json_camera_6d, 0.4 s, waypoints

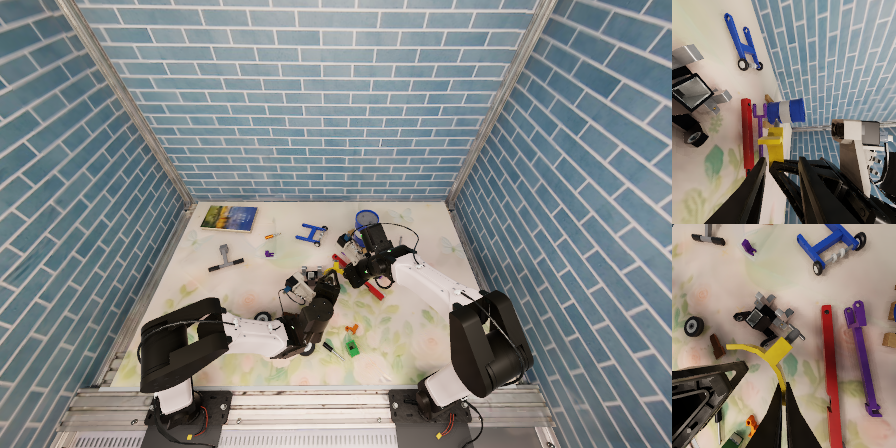R 33 157 780, -52 33 79, 69 -38 61, 4. L -14 158 754, 25 -60 76, 26 -71 -65, 33. Camera 801, 1 -64 -77
{"right": {"position": [0.033, 0.157, 0.780], "rotation": [-0.499, -0.866, 0.033, 0.695, -0.377, 0.613], "gripper": 0.004}, "left": {"position": [-0.014, 0.158, 0.754], "rotation": [-0.933, -0.360, 0.025, 0.258, -0.714, -0.651], "gripper": 0.033}}

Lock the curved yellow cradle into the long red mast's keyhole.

{"right": {"position": [0.031, 0.144, 0.775], "rotation": [-0.483, -0.875, 0.015, 0.688, -0.370, 0.624], "gripper": 0.000}, "left": {"position": [-0.011, 0.152, 0.758], "rotation": [-0.940, -0.341, 0.027, 0.237, -0.704, -0.670], "gripper": 0.034}}
